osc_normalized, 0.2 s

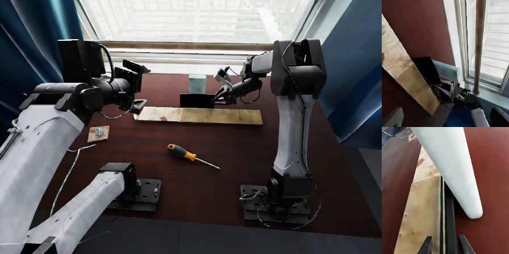R 386 -45 43, -18 89 -42, 92 0 -40, 29. L 267 183 233, 76 -31 -57, 53 -22 82, 94. Camera -86 2 568, 53 7 -84, 7 -100 -4

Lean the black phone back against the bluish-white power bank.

[-0.051, -0.171, 0.095, -0.045, -0.061, -0.049, 0.37, 0.000, 0.000, 0.000, 0.000, 0.000, 0.000, -1.00]
